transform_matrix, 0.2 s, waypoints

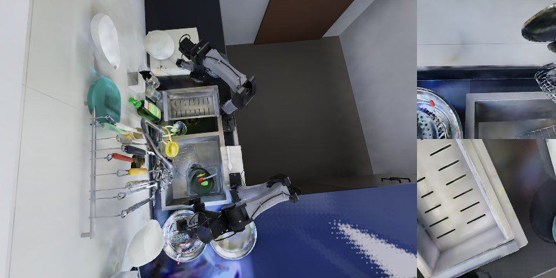R 165 -409 231, 9 -14 -99, -40 -91 10, 45. L 277 269 319, 84 -3 -55, -2 -100 2, 92. Camera 154 74 1065, -1 -16 -99, -100 9 0
right matrix: 0.912 -0.400 0.085 0.165 -0.387 -0.911 -0.142 -0.409 0.135 0.096 -0.986 0.231; gripper: 0.045
left matrix: 0.549 -0.022 0.835 0.277 0.001 -1.000 -0.027 0.269 0.836 0.016 -0.549 0.319; gripper: 0.092

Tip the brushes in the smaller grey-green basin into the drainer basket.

right matrix: 0.895 -0.446 -0.008 0.141 -0.441 -0.881 -0.171 -0.440 0.070 0.156 -0.985 0.206; gripper: 0.044
